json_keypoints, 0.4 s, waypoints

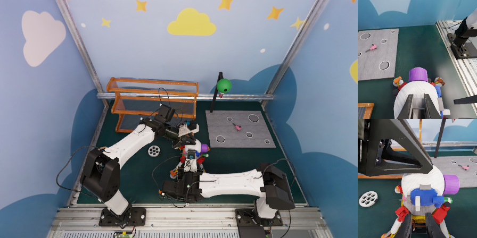R 195 5 193, 93 -10 -36, -9 -99 4, 18. L 267 -7 233, -7 -87 -49, -100 8 0, 16. Camera -138 74 882, 64 -2 -77, 0 -100 2
{"right": {"points": [84.0, 17.4, 236.3, 197.0, 24.1, 192.2, 193.5, -13.5, 193.5]}, "left": {"points": [276.0, 97.0, 291.8, 249.4, -5.5, 232.7, 285.2, -8.5, 232.6]}}

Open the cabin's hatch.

{"right": {"points": [105.5, 15.1, 225.8, 218.6, 22.4, 182.0, 215.3, -15.0, 183.4]}, "left": {"points": [276.0, 97.0, 291.8, 251.5, -5.7, 232.7, 283.1, -8.3, 232.6]}}
